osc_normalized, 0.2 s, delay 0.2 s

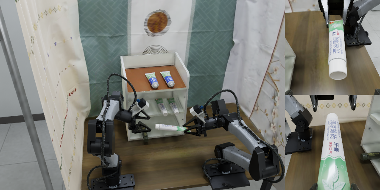R 107 -95 202, 14 95 -27, 99 -15 -3, 38. L 136 82 233, -11 -90 -41, -99 12 1, 88. Camera -862 248 1061, 83 -12 -55, -15 -99 -1

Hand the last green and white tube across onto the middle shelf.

[0.003, -0.001, 0.000, -0.005, -0.003, 0.000, 1.00, -0.002, 0.002, 0.000, -0.001, 0.004, 0.003, -0.89]
